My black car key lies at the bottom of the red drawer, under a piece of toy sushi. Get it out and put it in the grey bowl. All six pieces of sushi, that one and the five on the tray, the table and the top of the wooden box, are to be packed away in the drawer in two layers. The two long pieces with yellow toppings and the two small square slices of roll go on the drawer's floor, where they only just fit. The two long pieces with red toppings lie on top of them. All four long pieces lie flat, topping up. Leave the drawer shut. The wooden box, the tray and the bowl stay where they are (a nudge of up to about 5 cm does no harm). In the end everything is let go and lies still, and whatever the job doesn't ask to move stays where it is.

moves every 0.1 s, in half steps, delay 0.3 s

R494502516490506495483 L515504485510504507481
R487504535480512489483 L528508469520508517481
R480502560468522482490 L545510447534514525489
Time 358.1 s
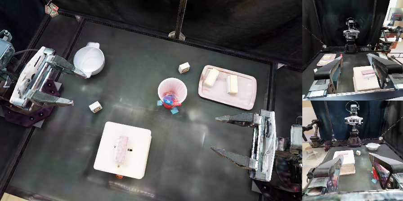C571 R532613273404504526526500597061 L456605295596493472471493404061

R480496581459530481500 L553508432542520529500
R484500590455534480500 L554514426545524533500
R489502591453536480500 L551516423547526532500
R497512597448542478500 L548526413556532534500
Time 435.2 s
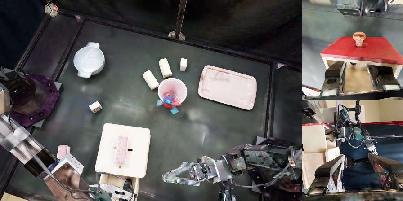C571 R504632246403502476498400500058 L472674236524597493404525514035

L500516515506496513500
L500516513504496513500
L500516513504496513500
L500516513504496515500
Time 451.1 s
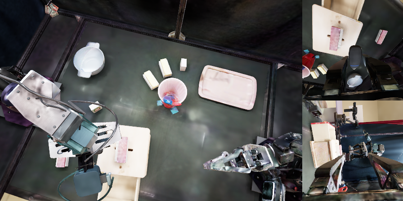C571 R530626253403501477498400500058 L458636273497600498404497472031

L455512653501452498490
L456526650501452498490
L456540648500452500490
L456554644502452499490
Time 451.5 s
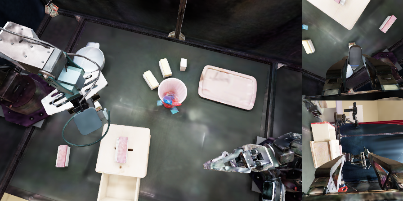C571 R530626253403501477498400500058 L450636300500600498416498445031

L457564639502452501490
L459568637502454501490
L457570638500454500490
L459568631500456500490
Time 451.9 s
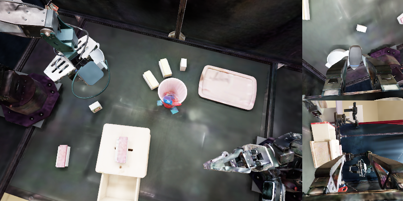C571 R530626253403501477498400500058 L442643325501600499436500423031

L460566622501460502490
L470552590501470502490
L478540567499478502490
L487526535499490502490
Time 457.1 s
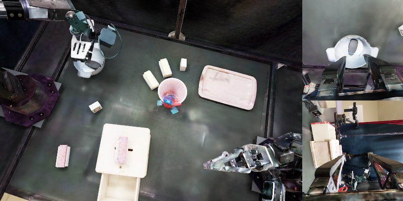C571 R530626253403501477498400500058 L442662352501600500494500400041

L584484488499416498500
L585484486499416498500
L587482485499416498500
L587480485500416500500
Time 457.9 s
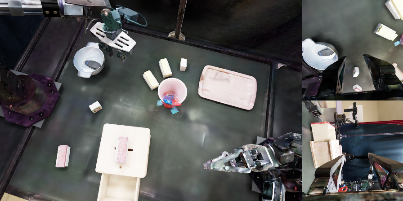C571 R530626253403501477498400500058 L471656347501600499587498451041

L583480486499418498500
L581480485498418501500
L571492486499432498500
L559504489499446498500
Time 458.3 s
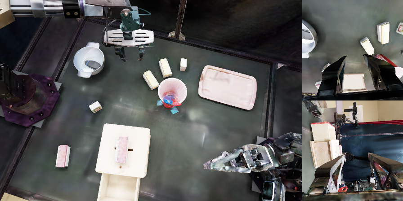C571 R530626253403501477498400500058 L485654345501600498600499505041

L538520493499470498500
L524530497501488498500
L515518500
L506506500
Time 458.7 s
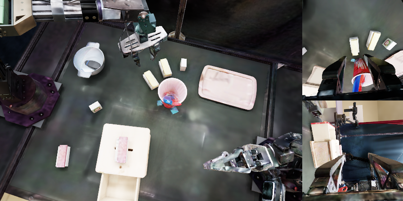C571 R530626253403501477498400500058 L495655343501600497589500545041

hold
hold
hold
L499518496
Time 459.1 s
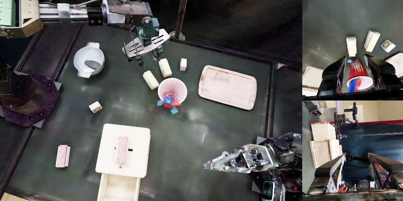C571 R530626253403501477498400500058 L498658343503600497587499548041

L498538494
L497562490
L499576488
L499568490
L498554492
L499542496
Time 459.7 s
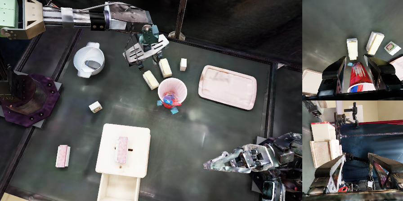C571 R530626253403501477498400500058 L497666342503600497587499548041

L499538498
L499524498
L499512498
hold
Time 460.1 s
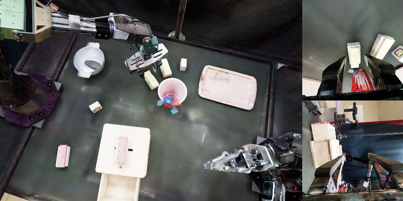C571 R530626253403501477498400500058 L497675341503600497588499548041

hold
hold
L498502499500502500471
L498500501500502500471
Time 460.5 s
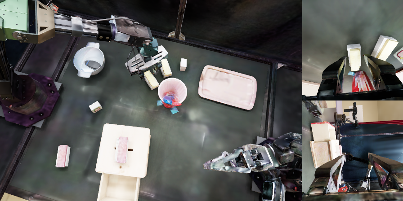C571 R530626253403501477498400500058 L498677341503600497588499548041

L500500500500502500484
L501498502500500500489
L502498499500500500489
L502498499500500500489
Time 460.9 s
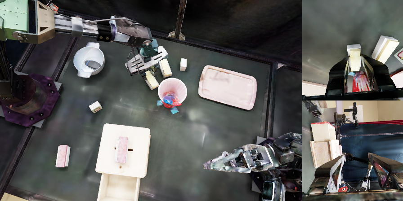C571 R530626253403501477498400500058 L497677341503600497588499548024

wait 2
L500476500
L501454502
L493418492499516498490
L489386482500532494490
L474380468500558492490
L460390455498578492490
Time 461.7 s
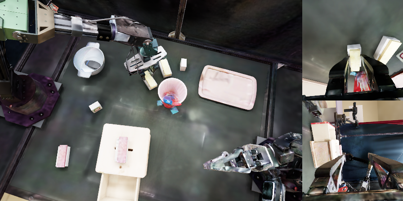C571 R530626253403501477498400500058 L495675340499600497588502547024

L450402450499586496490
L441412448498588499490
L439416449498588499490
L439416449499588498490
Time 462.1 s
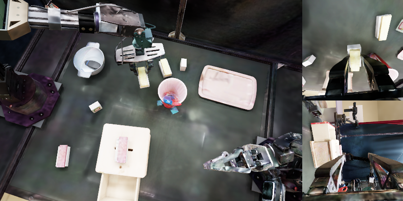C571 R530626253403501477498400500058 L490658333500600496600500509024

L441424440498588499490
L441432434498588499490
L448450421498588499490
L454464413498588499490
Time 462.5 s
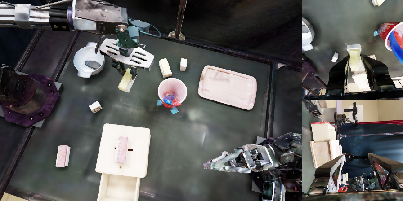C571 R530626253403501477498400500058 L480644323498600495589500453024

L461480403496590499490
L467488399496590499490
L469496399496588501490
L470496398494588502490
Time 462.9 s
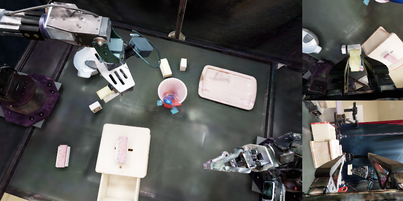C571 R530626253403501477498400500058 L470636307495600496549499413024

L470498398494588502490
L476498397494590500490
L483500392494588500490
L487500389494588500490
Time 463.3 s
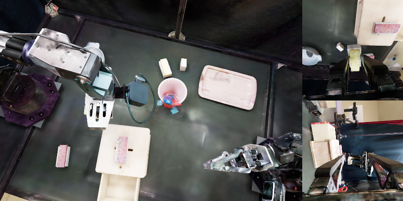C571 R530626253403501477498400500058 L463635289492600497493497400024

L497504388492588500490
L507506388492588502490
L522510389492588502490
L531512391490588503490
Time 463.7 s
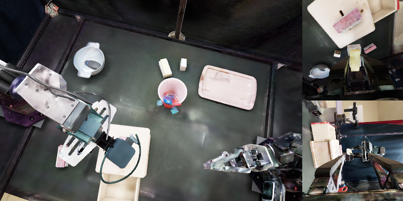C571 R530626253403501477498400500058 L458635270490599500440494420024

L535514392490588503490
L538514395490584503490
L533522411492570502490
L527528428494556502490
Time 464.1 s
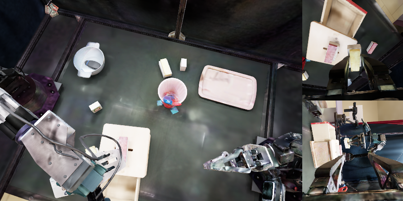C571 R530626253403501477498400500058 L460638252488599502406489467024

L519534457494532500490
L512538478496514499490
L510520491
L505510496
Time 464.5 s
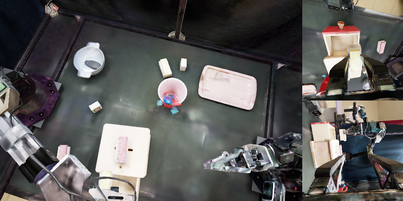C571 R530626253403501477498400500058 L464644238487599505401486509024

hold
hold
hold
hold
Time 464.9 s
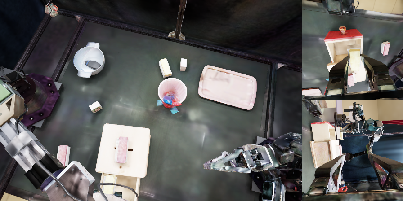C571 R530626253403501477498400500058 L465647236488599505402487513024

hold
hold
hold
hold
L501518504503498503490
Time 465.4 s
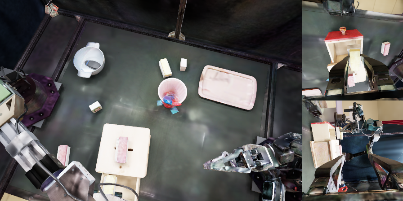C571 R530626253403501477498400500058 L465647236488599504402487513024

L501536504504498507490
L501546504504500505490
L503546503
L503526497
L502514491
L501504489
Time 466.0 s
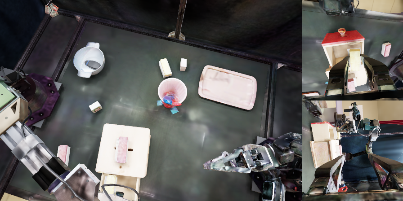C571 R530626253403501477498400500058 L465653236485599506402485513024

L501498481
L502494485
L500492487
L500478494
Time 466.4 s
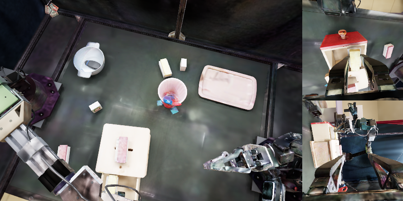C571 R530626253403501477498400500058 L465656236484599507402484513024

L501466502
L502468499
L503472497
L505474494496498495490
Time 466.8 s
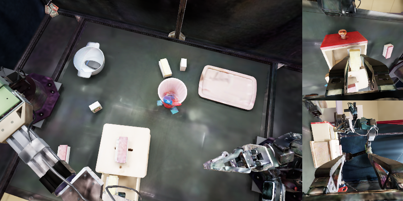C571 R530626253403501477498400500058 L465656236484598507402483513024

L505474494496498495490
L505474494496498495490
L505476494496498495490
L505478496
L503486497
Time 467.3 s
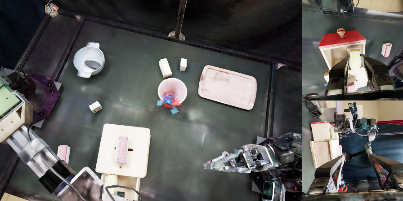C571 R530626253403501477498400500058 L465655236483598508403482513024

L501492498
hold
hold
hold
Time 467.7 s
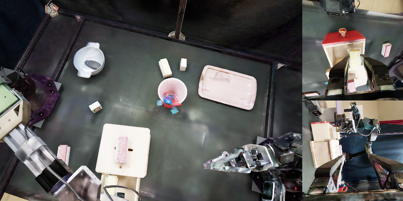C571 R530626253403501477498400500058 L465652236485599506402484512024

hold
L499512504501500504490
L500524506502502508490
L500544506502502506490
L502564506
L500580508504500505490
L500586513504500507490
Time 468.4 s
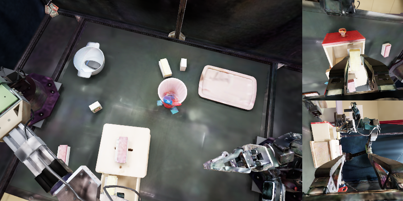C571 R530626253403501477498400500058 L465652235485599506402484513024

L500580527504500507490
L501570539504500507490
L503560547504500507490
L503550547504498505490
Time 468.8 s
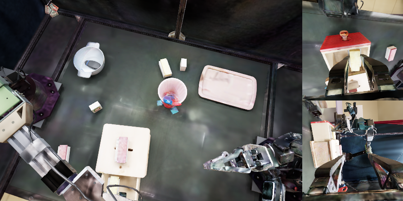C571 R530626253403501477498400500058 L466661235485599505402485513024

L500542535
L499536525
L498524515
L498516513
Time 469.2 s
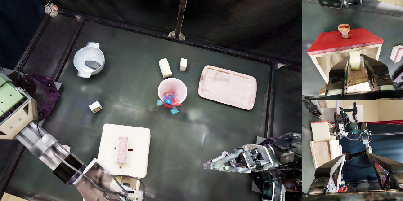C571 R530626253403501477498400500058 L467669241483598506402483513024

L498512513
L498512513
L498510513
L498510513
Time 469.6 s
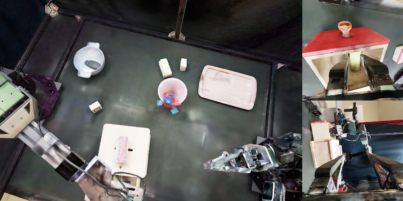C571 R530626253403501477498400500058 L467671242484598506402483512024

L499508511
L500506506
L499504502
hold
hold
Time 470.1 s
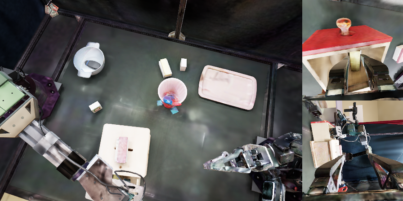C571 R530626253403501477498400500058 L466672243483598507402482512024

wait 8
L500502500500500500514
L500502500500500500506
hold
hold
hold
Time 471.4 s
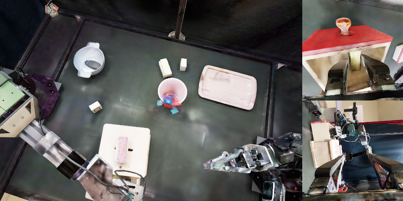C571 R530626253403501477498400500058 L466672243482598507403482513030

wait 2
L504482499
L509466495
L513438494499500490500
L518416491496500480500
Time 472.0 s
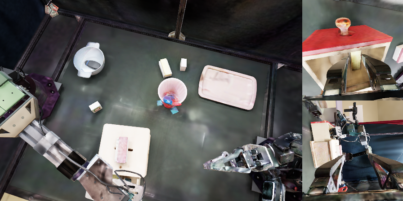C571 R530626253403501477498400500058 L466672243482598507403481512030

L515388494493494469500
L509370495493486460500
L479380523495460470514
L454398549497436482514
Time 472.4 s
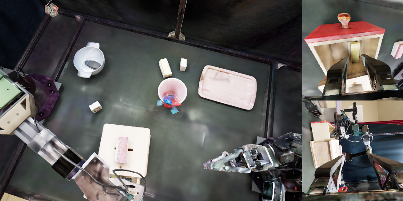C571 R530626253403501477498400500058 L468664244487599508402486512030

L450416573498420492508
L456426584496416495500
L478444598497414497500
L495460606498412499500
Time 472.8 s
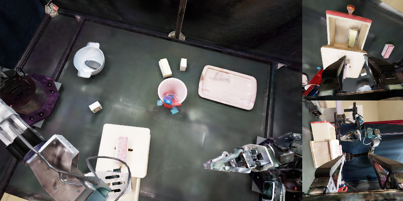C571 R530626253403501477498400500058 L464646249501600504402501483043

L514478613499412498500
L529490614499412498500
L535496615499412498500
L539500614498412499500
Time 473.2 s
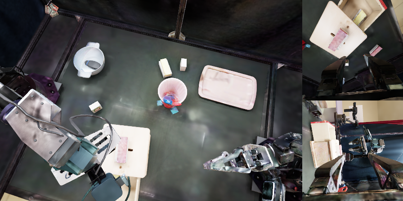C571 R530626253403501477498400500058 L461636265500600503425502434043

L539500614498412499500
L539500612499412498500
L541502613499412498500
L543502612499414498500
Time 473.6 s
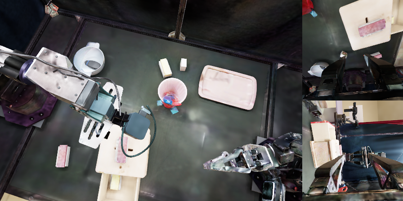C571 R530626253403501477498400500058 L468636285500600501471501404043

L553508612499412498500
L565516610499412498500
L574528604499412498500
L578536598499414498500
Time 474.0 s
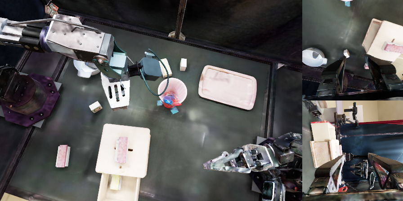C571 R530626253403501477498400500058 L475636305500600500526500403043

L581540591498414501500
L580540589498414501500
L580542589500414500500
L578542590500414500500
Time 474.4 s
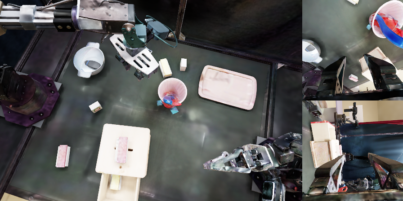C571 R530626253403501477498400500058 L488641324500600499573499432043

L578542590500414500500
L578540588500416500500
L562544571500434500500
L550546556499452498500
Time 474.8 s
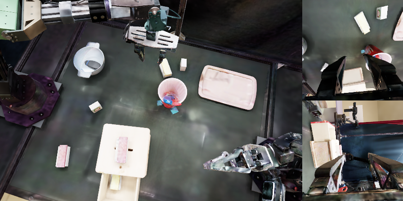C571 R530626253403501477498400500058 L502648341500600497598499480043

L531546528501474498500
L520544511501488498500
L511526503
L504516501
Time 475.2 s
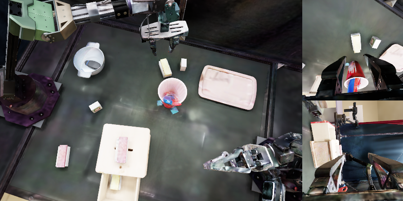C571 R530626253403501477498400500058 L511657353501600497598500519043

L500510500
L500508500
L500506500
L500506500
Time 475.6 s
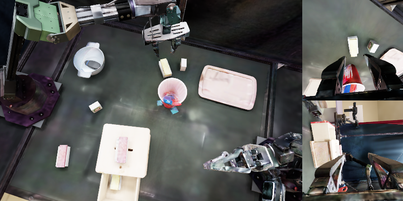C571 R530626253403501477498400500058 L513660354503600497598498522043

hold
hold
hold
hold
